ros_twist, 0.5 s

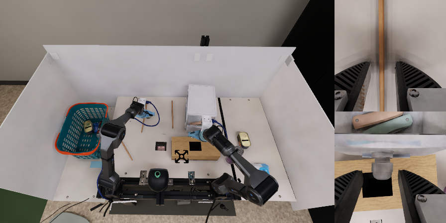R 236 -190 311, 42 2 -91, -6 -100 -5, 48. L 455 160 160, 35 -3 -94, -7 -100 0, 32. Camera -193 -8 1178, 56 1 -83, 1 -100 0

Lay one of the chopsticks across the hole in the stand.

right_twist: {linear: {x: -0.001, y: 0.000, z: -0.004}, angular: {x: 0.00, y: 0.01, z: 0.00}}
right_gripper: {position: 0.050}
left_twist: {linear: {x: 0.000, y: 0.000, z: 0.002}, angular: {x: 0.01, y: -0.01, z: -0.02}}
left_gripper: {position: 0.000}
